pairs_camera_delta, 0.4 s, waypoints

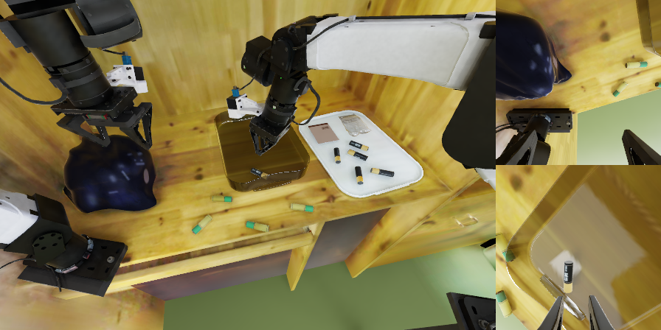R 35 -42 511, -23 64 73, 53 -55 65, 26. L -222 -43 377, 8 66 75, 98 8 -17, 85. Camera 439, -7 -66 -75

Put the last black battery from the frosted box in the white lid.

R: position x=-6 y=+17 z=+10 rotation rx=-2.3 ry=+0.7 rz=-0.3 grip=+1 | L: rotation rx=+0.1 ry=-0.1 rz=+0.0 grip=-1
